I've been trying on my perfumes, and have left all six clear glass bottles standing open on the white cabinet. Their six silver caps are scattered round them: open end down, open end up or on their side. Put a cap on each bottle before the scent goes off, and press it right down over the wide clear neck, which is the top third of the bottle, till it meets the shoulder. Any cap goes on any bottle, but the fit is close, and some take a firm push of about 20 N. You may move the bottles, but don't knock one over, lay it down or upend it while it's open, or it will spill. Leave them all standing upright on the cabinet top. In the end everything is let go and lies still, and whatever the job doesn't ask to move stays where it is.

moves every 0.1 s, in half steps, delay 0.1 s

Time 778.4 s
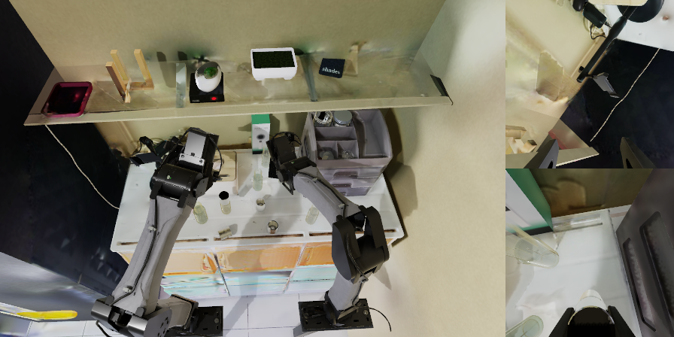C557 R526703385508579560599498488031 L442648354440549563466556424057

R532632397434496479490
R532632397433496481490
R532628399435496482490
R532628399435496482490
R530628398435496482490
R530628398435496482490
R532628399435496482490
R532628399435496482490
R532628399435496482490
R530628398435496482490
R530628398435496482490
R532628399435496482490
R532628399435496482490
R500500500500500500490
hold
R502510496
R503512492
R503512492494500499528
R503512492494500499528
R503512492494500499523
R502494500
R502480504
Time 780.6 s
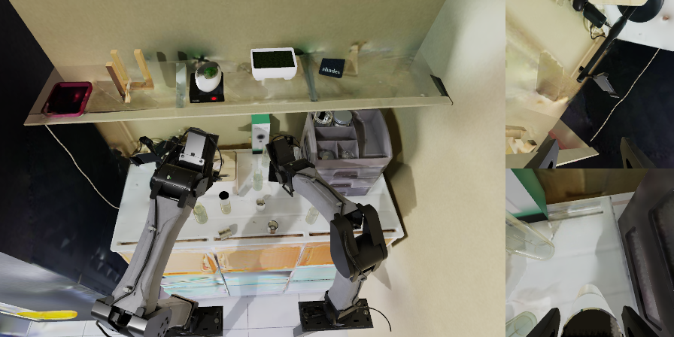C557 R526708383509582556599497489058 L442648354440549563466556424057

R501478506
R501446508512504501500
R503416510518506502500
R503386512526508503500
R501380514528508505500
R504366500528508505500
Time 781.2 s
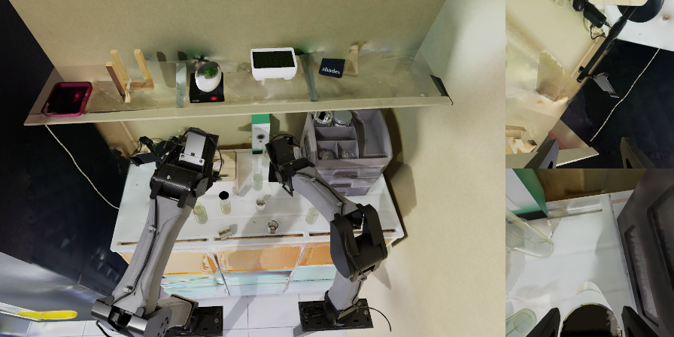C557 R526705383509582557599496489058 L442648354440549563466556424057

R508360483526510505500
R510362459522510502500
R510366443518510502500
R510392455516510504500
R515400449512510503500
